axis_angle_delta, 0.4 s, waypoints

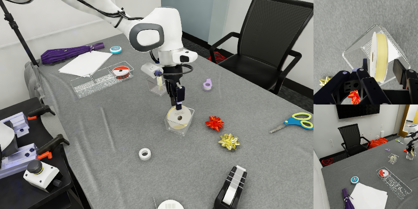R 623 -300 108, -13 -32 -94, 26 90 -35, 45. Camera 261 -722 632, 40 62 -68, 81 -58 -5

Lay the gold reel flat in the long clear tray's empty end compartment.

position: 0.4 -0.4 -1.1; rotation: -0.16 -0.82 -0.55 1.8; gripper: 4.6
